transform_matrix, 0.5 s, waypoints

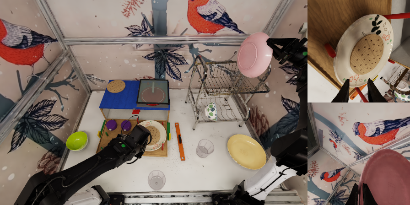R 477 -400 530, 76 64 11, 48 -44 -76, 6. L 253 120 109, 51 -20 -83, 77 -33 55, 27. Camera -48 61 797, 64 0 -77, -1 -100 -1
right matrix: 0.437 0.480 0.761 0.477 -0.631 -0.439 0.639 -0.400 0.641 -0.759 0.111 0.530; gripper: 0.006
left matrix: 0.390 0.765 0.513 0.253 0.921 -0.332 -0.205 0.120 0.014 0.552 -0.834 0.109; gripper: 0.027

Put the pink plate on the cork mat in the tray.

right matrix: 0.421 0.488 0.765 0.475 -0.632 -0.447 0.633 -0.400 0.651 -0.750 0.120 0.533; gripper: 0.000
left matrix: 0.389 0.766 0.512 0.253 0.921 -0.331 -0.204 0.120 0.014 0.551 -0.835 0.109; gripper: 0.028
